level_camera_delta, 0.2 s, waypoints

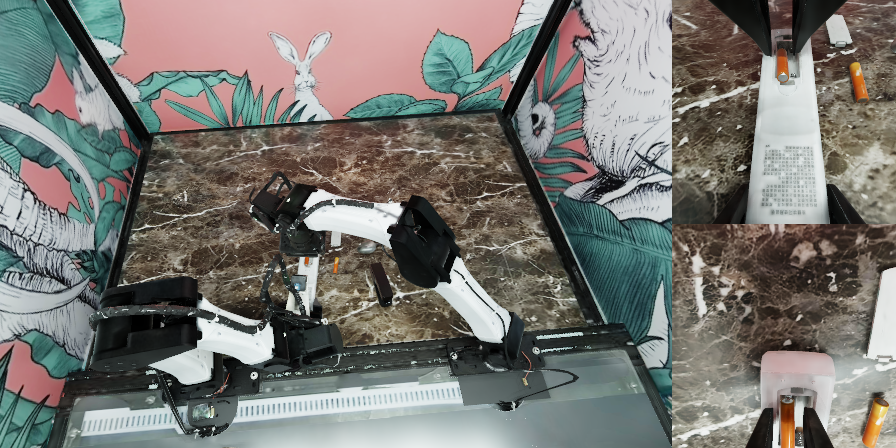R -87 817 424, 1 98 18, 100 0 -4, 18. L -90 840 301, 6 59 80, 100 0 -8, 48. Camera 853, -1 85 52, 100 2 0

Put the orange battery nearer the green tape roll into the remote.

R501506495498500499506 L500500500500500500456
